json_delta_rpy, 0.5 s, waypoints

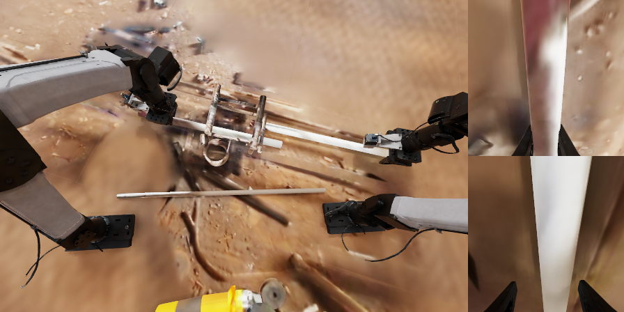R 193 -549 24, -6 -8 -100, 96 -29 -3, 65. L 350 203 23, 1 3 -100, 96 -27 0, 24. Camera 76 8 554, 24 -5 -97, -5 -100 3

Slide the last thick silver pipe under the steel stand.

{"right": {"position": {"x": 1.6, "y": -13.9, "z": -8.9}, "rotation": {"roll": -0.1, "pitch": -1.5, "yaw": 0.6}, "grip": 0.70}, "left": {"position": {"x": -2.3, "y": -0.4, "z": -0.3}, "rotation": {"roll": -0.1, "pitch": 0.7, "yaw": -0.3}, "grip": 0.00}}
